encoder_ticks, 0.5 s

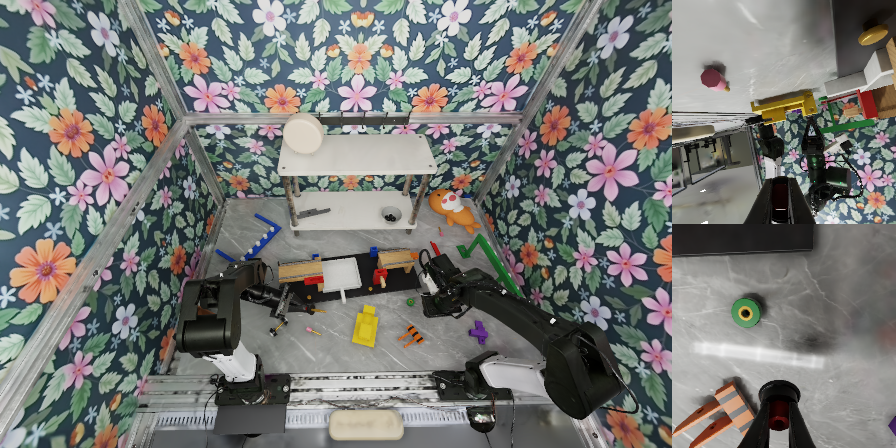R joints 23 71 41 -51 -2 17, 199 -222 70, 12 7 -99, 10 -99 -6, 14. L joints 3 93 44 -58 60 -54, 202 171 96, -12 -86 -50, 93 -27 23, 13. Camera -125 84 908, 63 -1 -78, -2 -100 0
2307,2861,2518,1467,2029,2241,14,2081,3108,2553,1384,2727,1438,13

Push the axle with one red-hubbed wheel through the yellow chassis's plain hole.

2230,2940,2505,1487,2039,2222,0,2081,3108,2553,1384,2727,1438,0
